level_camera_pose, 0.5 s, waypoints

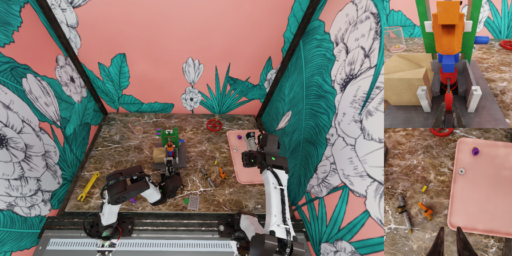R 269 689 386, -9 82 56, 99 0 16, 16. L -104 855 430, -7 19 98, 100 0 7, 9. Camera 910, 1 78 63, 100 -2 0
R567672347491582556599500516016 L474714358493519598600500507009

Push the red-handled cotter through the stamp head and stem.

R567672346491583556599500516017 L474714360494518598600499506000
